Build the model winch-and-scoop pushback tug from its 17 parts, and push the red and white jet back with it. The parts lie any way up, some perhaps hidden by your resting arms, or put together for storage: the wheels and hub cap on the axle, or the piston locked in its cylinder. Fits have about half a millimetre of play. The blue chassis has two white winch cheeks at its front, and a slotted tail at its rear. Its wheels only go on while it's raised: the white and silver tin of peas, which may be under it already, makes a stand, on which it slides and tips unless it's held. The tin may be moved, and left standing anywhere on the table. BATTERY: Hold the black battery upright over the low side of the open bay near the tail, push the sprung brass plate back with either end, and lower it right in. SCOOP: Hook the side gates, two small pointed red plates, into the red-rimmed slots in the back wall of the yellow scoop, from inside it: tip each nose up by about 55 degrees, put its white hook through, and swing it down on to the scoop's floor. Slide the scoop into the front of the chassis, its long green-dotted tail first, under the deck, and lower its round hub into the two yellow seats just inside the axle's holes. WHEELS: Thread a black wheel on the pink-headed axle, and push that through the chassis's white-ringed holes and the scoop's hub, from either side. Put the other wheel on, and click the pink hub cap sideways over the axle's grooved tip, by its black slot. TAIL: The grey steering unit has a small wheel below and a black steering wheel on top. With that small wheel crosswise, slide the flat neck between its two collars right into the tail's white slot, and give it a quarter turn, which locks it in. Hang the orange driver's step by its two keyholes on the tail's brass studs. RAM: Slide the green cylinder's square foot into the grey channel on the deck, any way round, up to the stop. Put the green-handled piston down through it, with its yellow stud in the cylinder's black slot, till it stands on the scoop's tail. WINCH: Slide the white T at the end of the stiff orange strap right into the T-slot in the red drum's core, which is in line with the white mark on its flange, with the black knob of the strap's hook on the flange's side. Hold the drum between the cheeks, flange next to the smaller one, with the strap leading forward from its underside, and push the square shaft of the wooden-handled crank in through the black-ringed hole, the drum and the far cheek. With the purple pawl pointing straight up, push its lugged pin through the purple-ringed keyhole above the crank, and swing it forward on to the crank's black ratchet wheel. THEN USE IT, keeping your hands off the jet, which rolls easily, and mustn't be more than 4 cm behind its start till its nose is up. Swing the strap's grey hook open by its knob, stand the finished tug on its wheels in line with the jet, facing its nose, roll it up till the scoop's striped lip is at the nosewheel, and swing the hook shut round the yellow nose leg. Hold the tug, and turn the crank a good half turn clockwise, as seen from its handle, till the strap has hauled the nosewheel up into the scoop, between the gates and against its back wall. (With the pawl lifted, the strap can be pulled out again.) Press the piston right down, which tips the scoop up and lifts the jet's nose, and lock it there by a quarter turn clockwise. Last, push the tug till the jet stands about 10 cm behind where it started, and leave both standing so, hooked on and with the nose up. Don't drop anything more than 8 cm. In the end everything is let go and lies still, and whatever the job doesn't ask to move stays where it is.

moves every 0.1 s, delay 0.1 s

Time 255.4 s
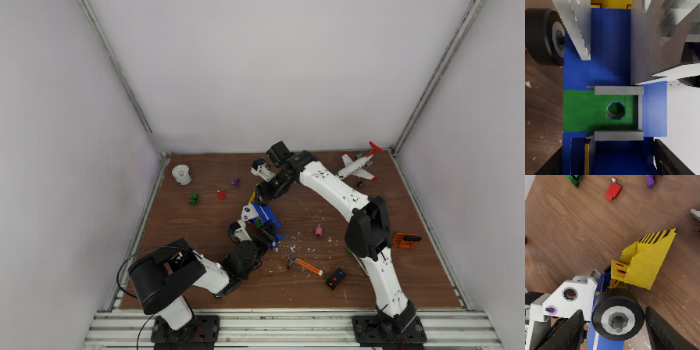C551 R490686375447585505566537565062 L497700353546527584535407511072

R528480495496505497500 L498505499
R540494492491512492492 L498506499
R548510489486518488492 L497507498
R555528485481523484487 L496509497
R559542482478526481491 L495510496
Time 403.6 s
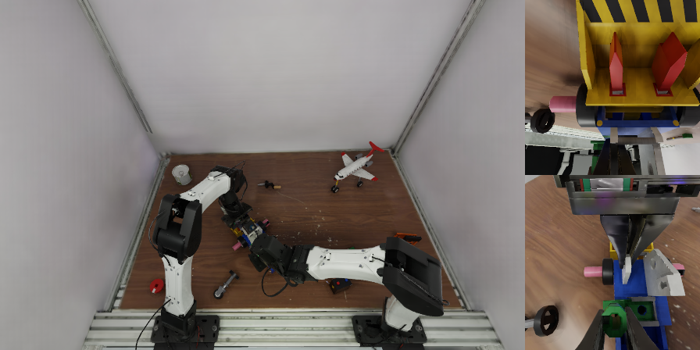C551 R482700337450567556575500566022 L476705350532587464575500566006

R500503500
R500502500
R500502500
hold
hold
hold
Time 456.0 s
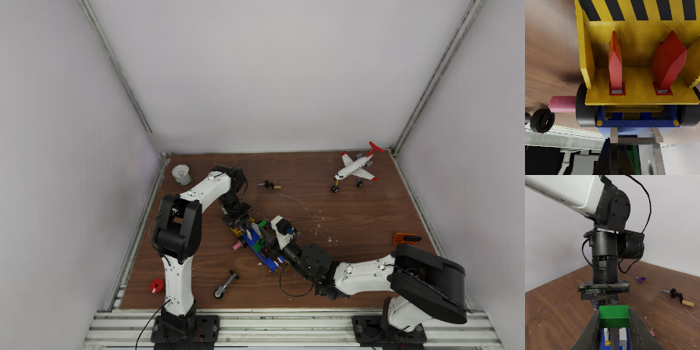C551 R491671342431499573572505569027 L476705350532587464575500566006

R500511499
R500510499
R500511499
R500510499
R500510499
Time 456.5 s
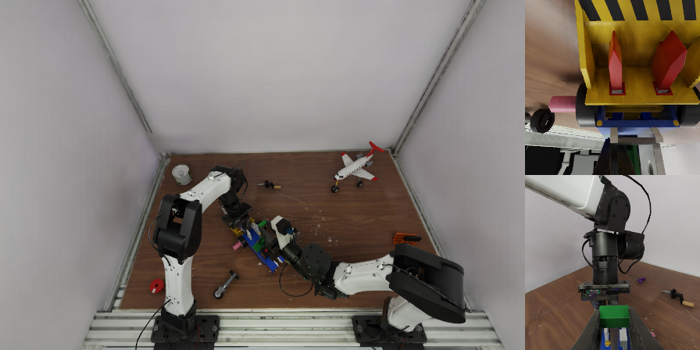C551 R491672342431498573572505569027 L476705350532587464575500566006

R501510499
R501507499
R501505499
R500505499
R500505499
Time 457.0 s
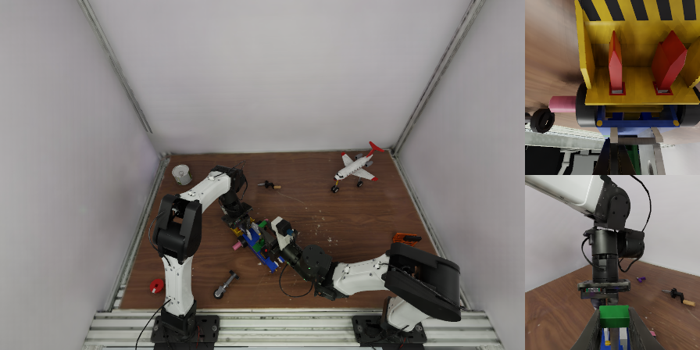C551 R491673342431498573572505569027 L476705350532587464575500566006

R500505500
R500505499
R500505499
R500505500
R500505500
R500505500
R500504500
R500504500
R500504500
R500504500
R500501500
R500498500
R500495500
R500492499
R500492500
R500484500
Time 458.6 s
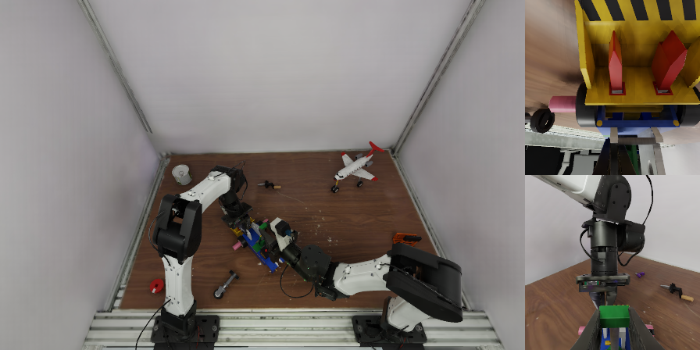C551 R491675342431503573573503569027 L476705350532587464575500566006

R500482500502500504490
R499481500502500504490
R499481500502500504490
R499482500502500504490
R499483500503500505490
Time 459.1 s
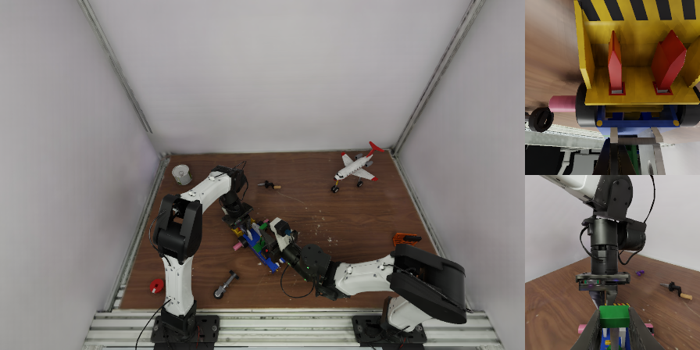C551 R491675342431504573573503569027 L477705350533587463575500566006

R499485500503500505490
R499487501502500504490
R499488501502500504490
R499490501502500503490
R500493500502500503490
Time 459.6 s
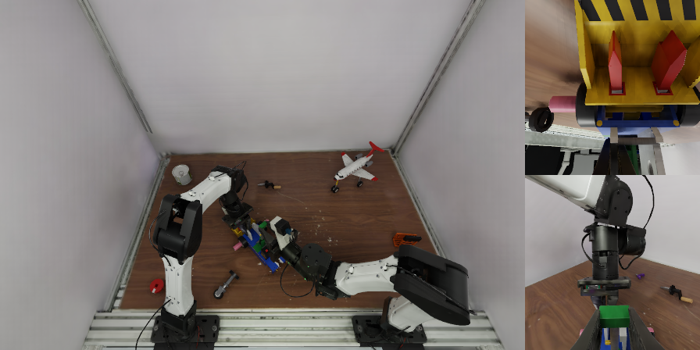C551 R491673342431502572572503569027 L477705350532587463575500566006

R500497500
hold
R500502500
R500504500
R500505500
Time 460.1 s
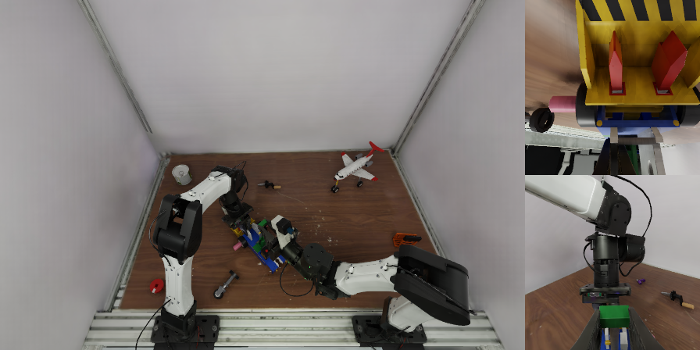C551 R491670342431498572572505569027 L477705350532587464575500566006

R500505500
R500505500
R500505500
R500505500
R500505500
R501506500499501497490
R501507499499501497490
R501507499499501497490
R502506500
R502506501
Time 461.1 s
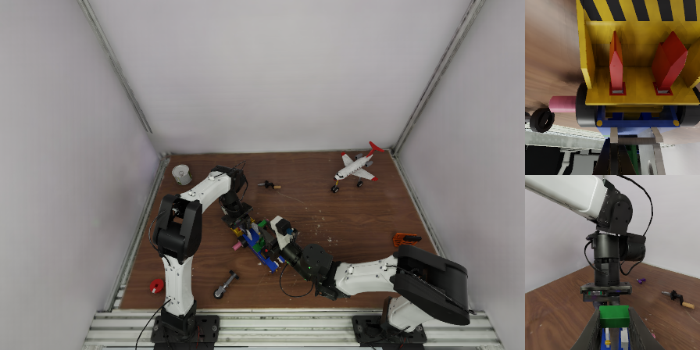C551 R491670341431499572572504569027 L476705350532587464575500566006

R502506501
R503506501
R502506501
R502505501
R502504500
R502502500
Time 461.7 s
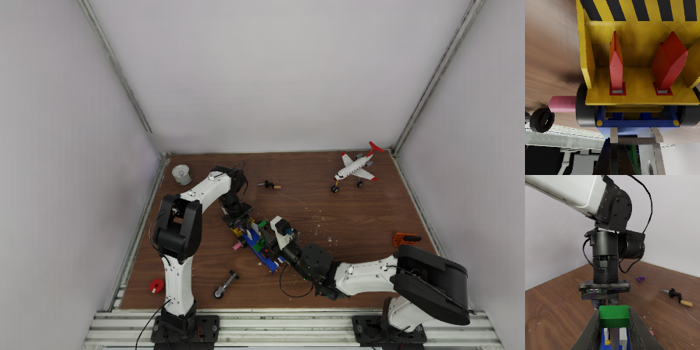C551 R491671342431500573573503568028 L476705350532587464575500566006

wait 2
R500498500
R500498500
R500498500
R500497500
R500498500
R500498500
R500498500
R500497500
R500497500
R500497501
R500497501
R500497501
R500497500
R500497500
R500498501
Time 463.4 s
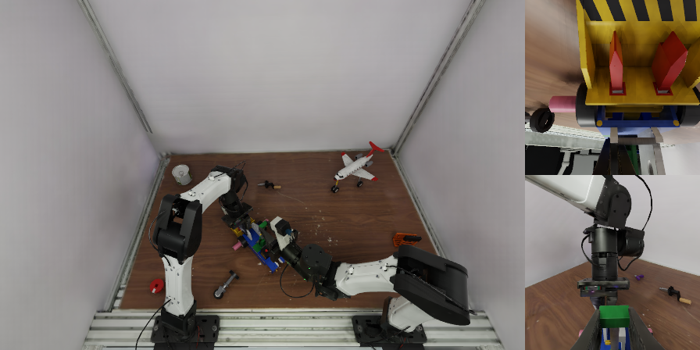C551 R491672342432501573573503568028 L476705350532587464575500566006

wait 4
R499501500
R499502500
R499503500
R499504501
R500505501
R500507501
R499509500
R499510500
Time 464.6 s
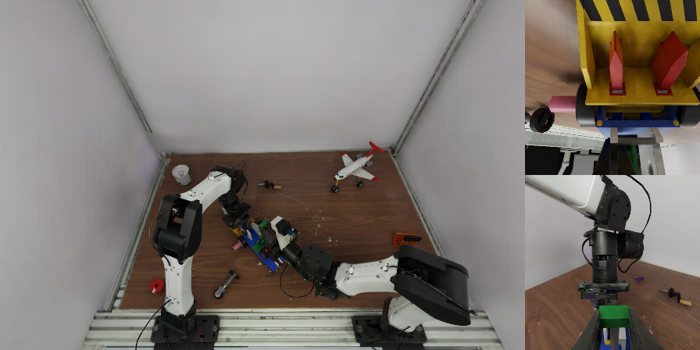C551 R491671342432500573573503568028 L476705350532587464575500566006

R500510500
R501509500
R501509500
R500510500
R500510500
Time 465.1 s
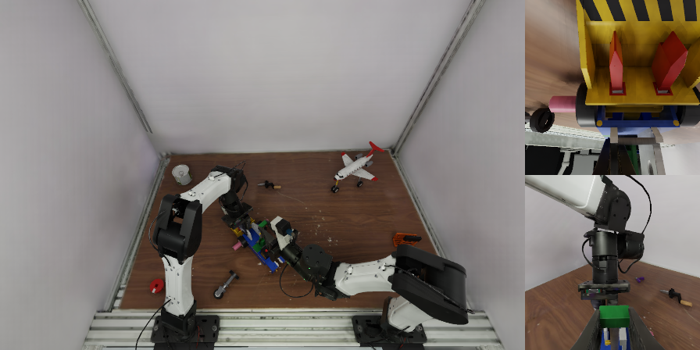C551 R491672342432499573573504568028 L476705350532587464575500566006

R501509500
R501505500
hold
hold
hold
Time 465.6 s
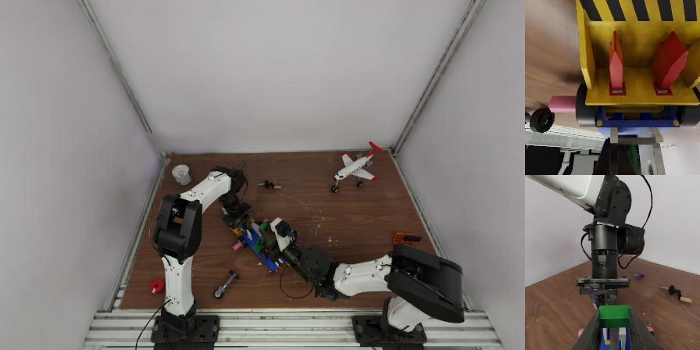C551 R491674342432501573573503568028 L476705350532587464575500566006

hold
R500503500
R500506501
R500511501
R501513502
R501513502
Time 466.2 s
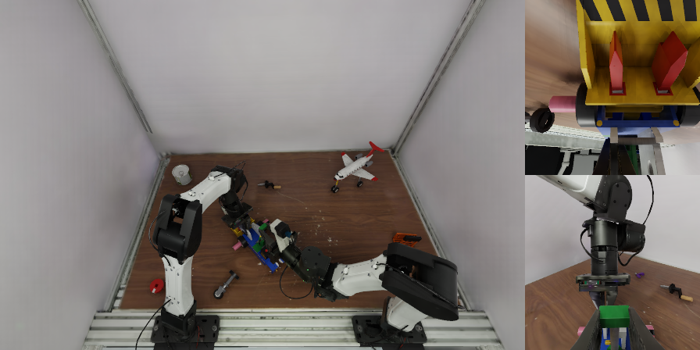C551 R491678342432502573573502568028 L476705350532587464575500566006

R501511503
R501510503
R501509502501499501490
R501506502
R501504502501498501490
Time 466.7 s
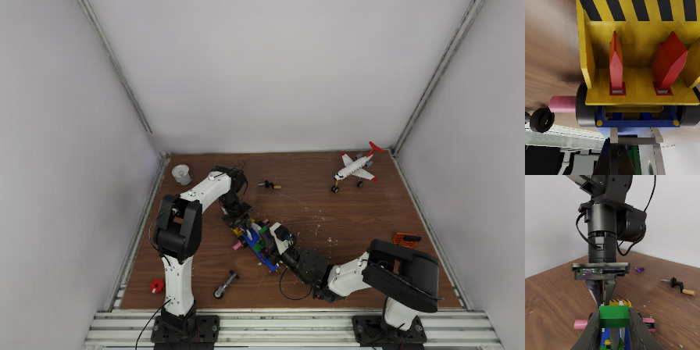C551 R491683342432502573573502568028 L476705350532587464575500566006

R501503501
R501504501
R500504501501502500490
R500505501500504500490
R500505501500504500490
